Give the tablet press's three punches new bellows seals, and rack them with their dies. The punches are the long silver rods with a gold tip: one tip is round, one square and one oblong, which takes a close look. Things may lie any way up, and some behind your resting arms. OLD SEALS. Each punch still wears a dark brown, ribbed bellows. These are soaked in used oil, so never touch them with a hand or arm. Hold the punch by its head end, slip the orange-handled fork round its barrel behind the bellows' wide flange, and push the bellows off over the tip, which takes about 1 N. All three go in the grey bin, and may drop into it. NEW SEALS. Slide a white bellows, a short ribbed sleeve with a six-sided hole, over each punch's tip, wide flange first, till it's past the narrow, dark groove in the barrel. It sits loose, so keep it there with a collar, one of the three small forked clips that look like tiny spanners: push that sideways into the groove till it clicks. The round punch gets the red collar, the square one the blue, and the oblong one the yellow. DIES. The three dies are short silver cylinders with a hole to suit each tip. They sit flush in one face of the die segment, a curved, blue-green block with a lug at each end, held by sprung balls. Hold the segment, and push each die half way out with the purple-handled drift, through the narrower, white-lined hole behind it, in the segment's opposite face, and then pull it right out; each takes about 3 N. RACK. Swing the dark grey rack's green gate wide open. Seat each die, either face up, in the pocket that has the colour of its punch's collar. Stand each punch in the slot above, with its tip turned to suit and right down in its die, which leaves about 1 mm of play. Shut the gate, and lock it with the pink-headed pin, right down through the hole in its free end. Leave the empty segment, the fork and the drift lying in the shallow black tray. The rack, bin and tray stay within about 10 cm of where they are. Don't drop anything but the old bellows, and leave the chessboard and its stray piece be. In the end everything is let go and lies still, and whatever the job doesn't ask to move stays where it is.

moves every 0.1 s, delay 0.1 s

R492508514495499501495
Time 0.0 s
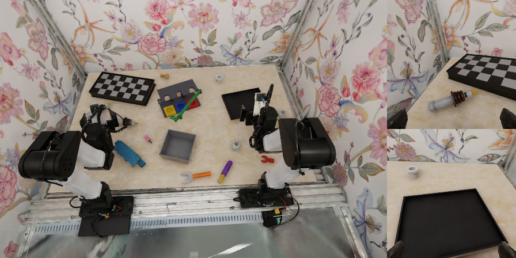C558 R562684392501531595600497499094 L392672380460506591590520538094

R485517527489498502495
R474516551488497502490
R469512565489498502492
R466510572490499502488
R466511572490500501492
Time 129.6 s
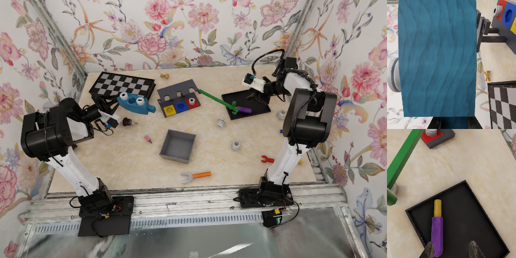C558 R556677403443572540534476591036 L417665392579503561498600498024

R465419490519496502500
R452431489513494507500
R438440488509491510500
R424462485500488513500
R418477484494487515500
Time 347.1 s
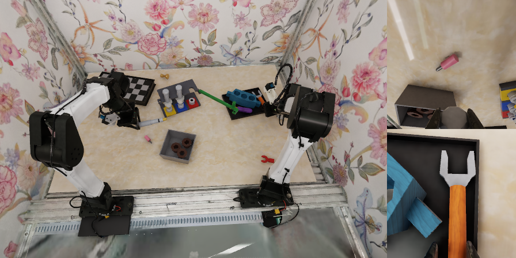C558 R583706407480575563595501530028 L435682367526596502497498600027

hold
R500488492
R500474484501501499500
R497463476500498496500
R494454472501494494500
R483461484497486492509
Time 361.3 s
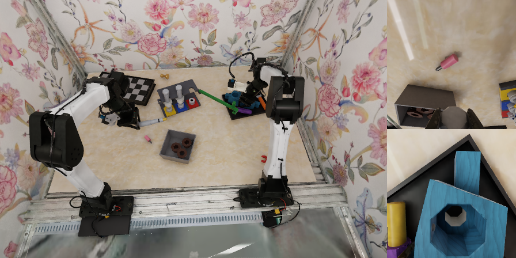C558 R554705416470594515539498592067 L435681367526596503497498600027

R505460499506501498500
R509446500508505498500
R512440500509510497500
R528455491503522496500
R542471482496533496500
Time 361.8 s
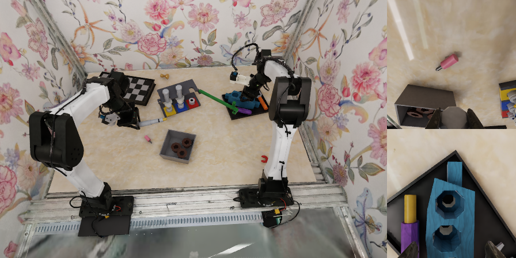C558 R556691416472593523543490590067 L435681367526596503497498600027

R559491470489545496494
R570503463486553496494
R574507459486558496492
R574504459488559495495
R569500463491555495493
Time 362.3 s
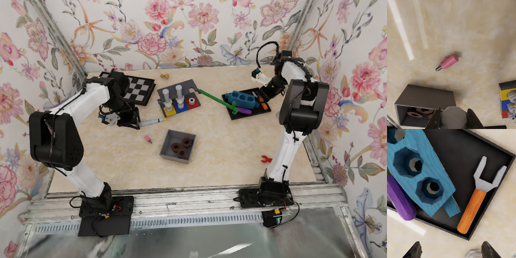C558 R579689405490597521584497554059 L435681367526596503497498600027

R565499465493549495495
R547509474493536496500
R531519482492524498500
R515517491494513499500
R505515496495506500500
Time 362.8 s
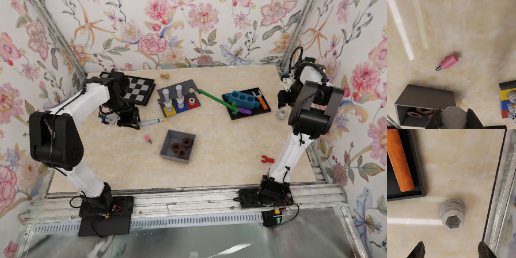C558 R600691395503599515600496508054 L435681367526596503497498600027

R503510497496504499500
R502506498497502499500
R502506498497502499500
R502505498498501499500
R502505499
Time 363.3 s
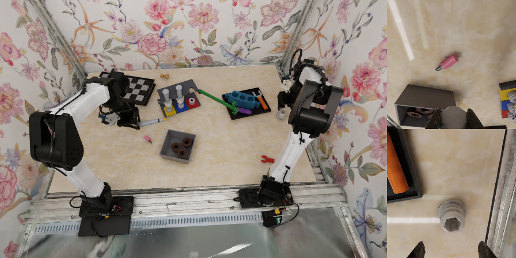C558 R601694394503599512600497503054 L435681367526596503497498600027

R502503500
R501502500
hold
hold
hold
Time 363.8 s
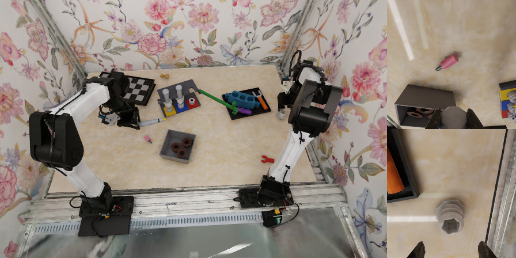C558 R601695394504599510600496503054 L435681367526596503497498600027

hold
R499509503498500501500
R498520504496499502500
R498528505494499503500
R497530505494499503500
R498522506496499502500
R499514507
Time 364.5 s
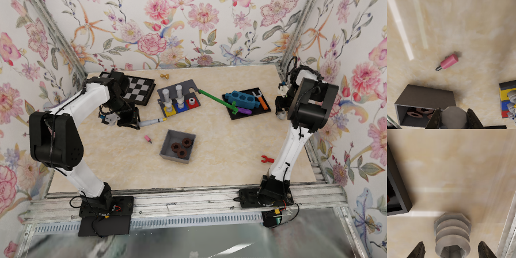C558 R601703394501600503600499503054 L435681367526596503497498600027

R500505507
R500500506
R500499506501499500460
R500499505501499500460
R499499505501499500465
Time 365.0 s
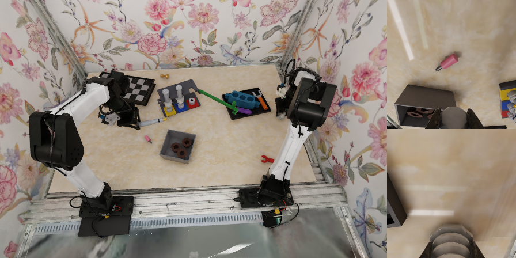C558 R601707395500600501600500503035 L435681367526596503497498600027

R498499502500499500466
R499499502500499500466
hold
hold
hold
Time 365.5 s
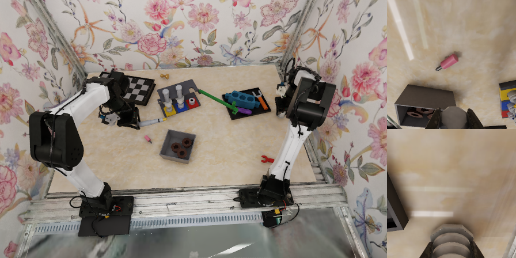C558 R601707396501600502600499504035 L435681367526596503497498600027

R499487499503500499490
R500474499506500497490
R500463499508500496490
R500452500511500495490
R500459501510500496490
R499474499506500498490
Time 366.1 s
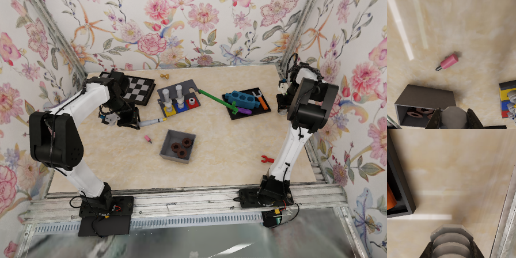C558 R601699397503600508600497504035 L435681367526596503497498600027

R498489497
R498497496
R499496496
R499496497
R499496497
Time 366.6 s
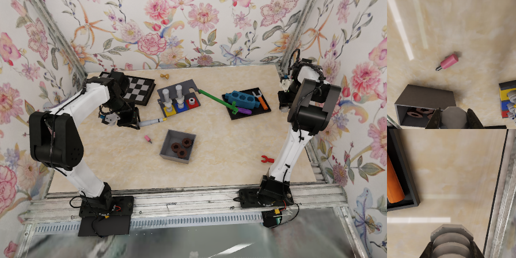C558 R601695396504599510600496504035 L435681367526596503497498600027

R500495499
R501493500
R501494501
R500496501
hold
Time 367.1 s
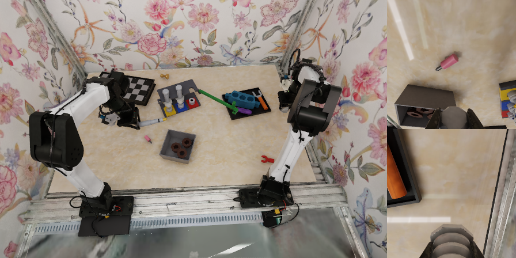C558 R601694396504599511600496503035 L435681367526596503497498600027

hold
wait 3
R485490507511497502490
R470479515522494504490
R448464511530490506490
R436449513537486506490
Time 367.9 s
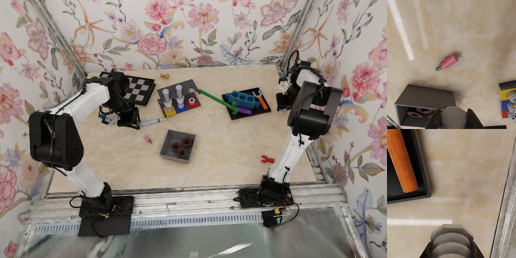C558 R596693393501598517600498506035 L435681367526596503497498600027

R428444509541483507490
R427444507542482509490
R427446505541479510490
R426445504541477511490
R423444503541474512490
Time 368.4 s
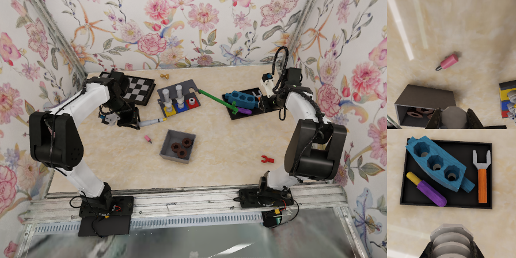C558 R570677388487584553597499525035 L435681367526596503497498600027

R421443500541471513490
R419452497537468514490
R416461494533466515490
R414474490526464515490
R414482488521462516490
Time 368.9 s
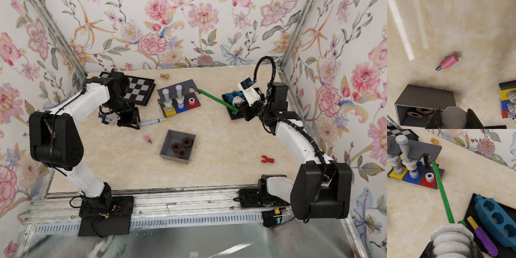C558 R540663382452552570581496558035 L435681367526596503497498600027

R415484486518461516490
R416488485515460516490
R417494483511461515490
R419498482508463514490
R426501487506468511490
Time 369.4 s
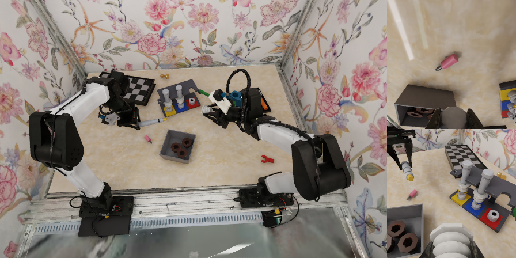C558 R504667372414533538540500592035 L435681367526596503497498600027

R431499493505473509490
R443492501506480508490
R452491503505484507490
R471490504504490506490
R484490504503494505490
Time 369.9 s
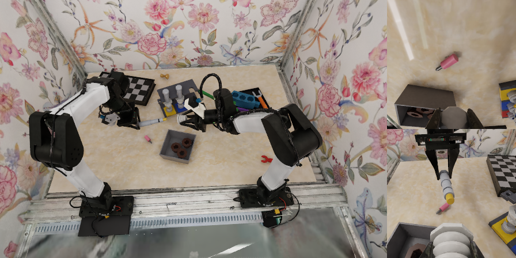C558 R481671368405528510511502599035 L435681367526596503497498600027

R493491503503497504490
R494492504503498503490
R494492504503498503490
R494492504503498503490
R495494503502498503490
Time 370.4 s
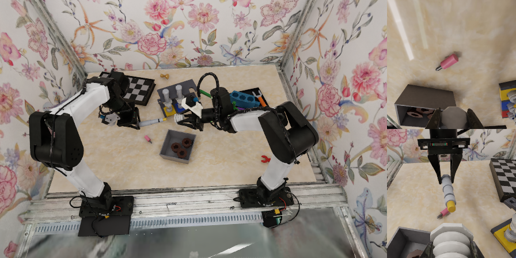C558 R479670368404527508509501600035 L435681367526596503497498600027

R497498501
hold
hold
hold
hold
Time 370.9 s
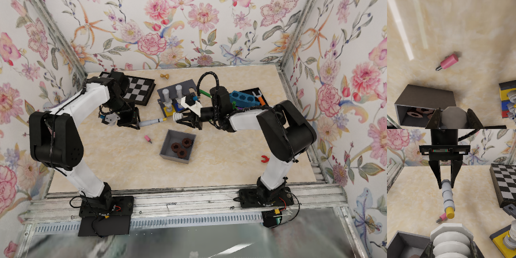C558 R478669369403524507507500600035 L435681367526596503497498600027

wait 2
R492501503501500501490
R483502505501500502490
R477506504501499502490
R477509503500499501490
R486506504
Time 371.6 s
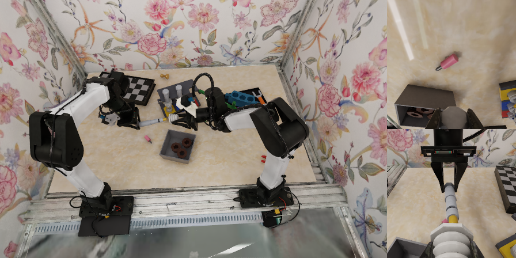C558 R472671368403523503504501600035 L435681367526596503497498600027

R494502506
R500498506501504500490
R501498506501504500490
R501499506501503499490
R501499505501503499490
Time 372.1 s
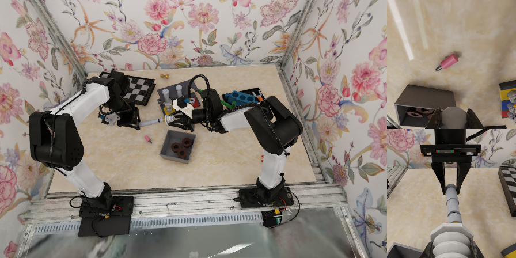C558 R469672368403522502503502600035 L435681367526596503497498600027

R501500504
R501500502
hold
hold
hold
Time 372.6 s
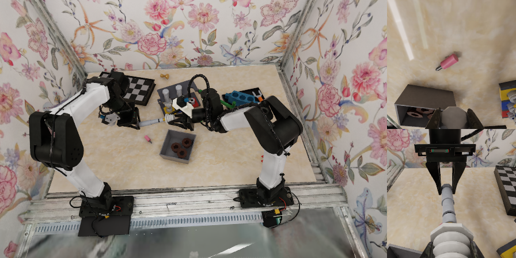C558 R469672369403523505505501600035 L435681367526596503497498600027

hold
hold
hold
hold
hold
